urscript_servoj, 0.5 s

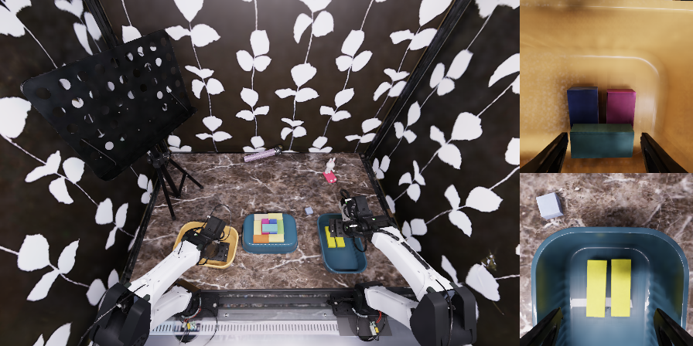R joints 9 66 45 -47 2 9, 248 -270 95, 36 3 -93, 0 -100 -3, 85. L joints -25 61 32 -46 -4 -16, 178 231 35, 22 -4 -98, -16 -99 1, 74. Camera -101 71 899, 62 -2 -78, -1 -100 2
servoj([0.1596, 1.1520, 0.7806, -0.8251, 0.0364, 0.1524]) # right
rq_move(26) # right
servoj([-0.4316, 1.0714, 0.5520, -0.8027, -0.0631, -0.2747]) # left
rq_move(54) # left

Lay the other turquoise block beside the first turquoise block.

servoj([-0.4310, 1.0736, 0.5544, -0.8164, -0.0628, -0.2741]) # left
rq_move(52) # left
